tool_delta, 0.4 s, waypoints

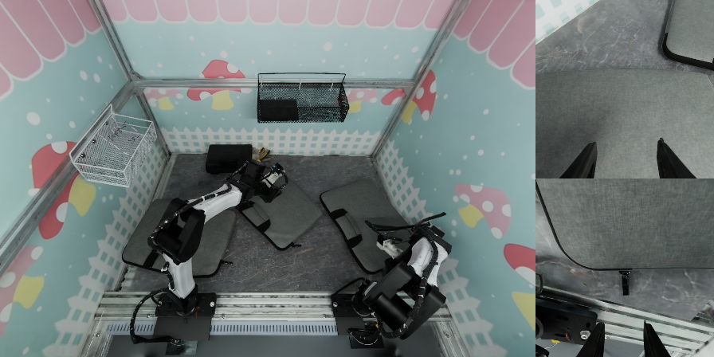R 463 817 231, 1 100 -5, 95 0 32, 29. L 46 753 549, 60 66 46, 62 0 -79, 50. Camera 896, 2 78 63, 100 -2 0

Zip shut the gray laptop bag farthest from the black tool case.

done
